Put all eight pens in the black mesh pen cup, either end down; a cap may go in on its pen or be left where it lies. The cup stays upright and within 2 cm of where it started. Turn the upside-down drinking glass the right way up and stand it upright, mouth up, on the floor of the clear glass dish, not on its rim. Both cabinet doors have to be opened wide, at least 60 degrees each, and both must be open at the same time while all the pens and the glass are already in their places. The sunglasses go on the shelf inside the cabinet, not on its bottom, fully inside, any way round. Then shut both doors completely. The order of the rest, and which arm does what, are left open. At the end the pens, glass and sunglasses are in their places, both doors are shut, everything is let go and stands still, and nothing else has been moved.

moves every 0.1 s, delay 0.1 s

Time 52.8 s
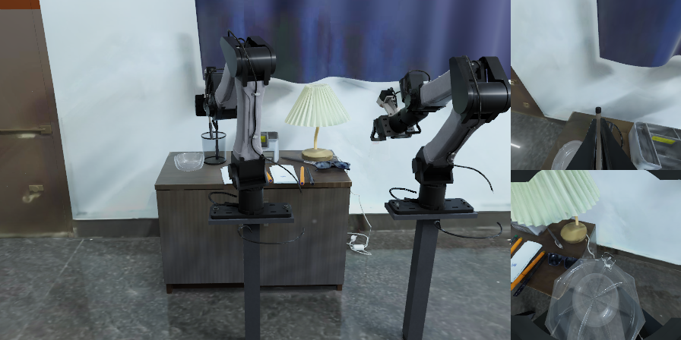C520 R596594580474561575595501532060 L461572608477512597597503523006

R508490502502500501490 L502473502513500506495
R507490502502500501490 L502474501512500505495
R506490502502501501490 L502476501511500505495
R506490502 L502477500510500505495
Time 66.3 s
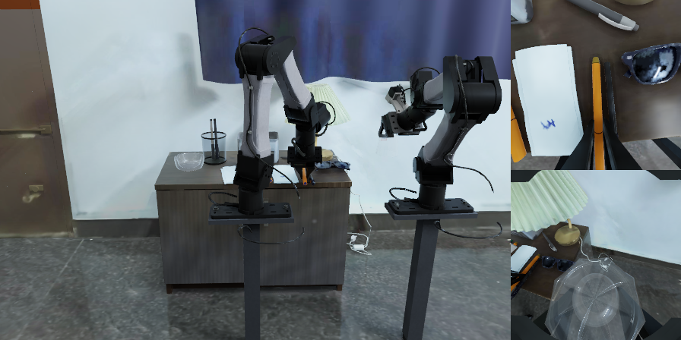C520 R602592581476559577596501529060 L537624574505591540600499491012

L500501500500500500495
L500500500500500500495
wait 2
L500494499
L500488497
L497472494501499500490
L494456491502497500490
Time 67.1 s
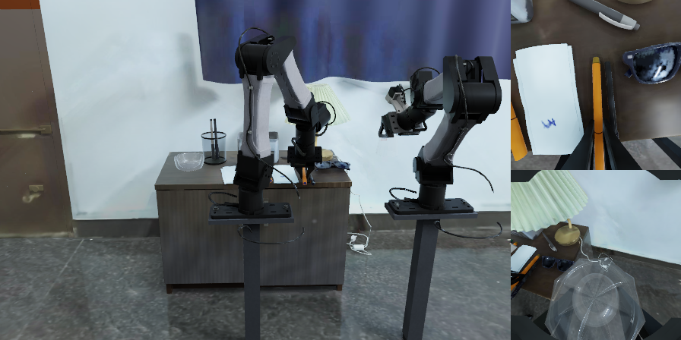C520 R602592581476559577596501529060 L537624573504592539600499491012

L483440490505493499490
L472434488506489499490
L460448486505487501490
L452464487502487503490
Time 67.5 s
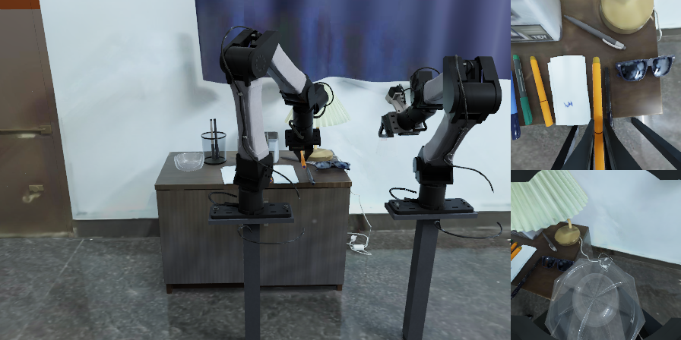C520 R602592581476559577596501529060 L534607571506590543600495496012

L447475489501487504490
L461483492501492504490
L463486493501494504490
L460488494501495504490
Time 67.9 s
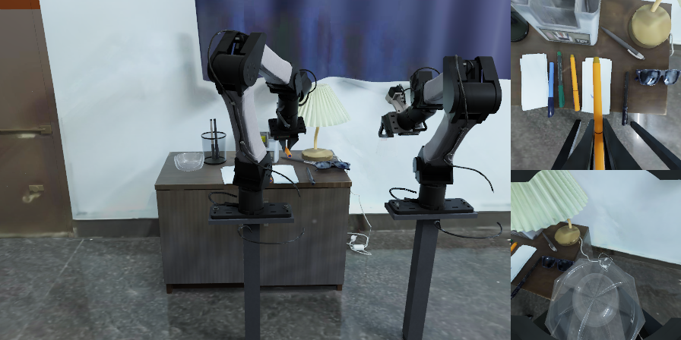C520 R602592581476559577596501529060 L522600569500590544599495509012

L452488495502494503490
L465490494502497502490
L468495492501499502490
L465500491499500502490
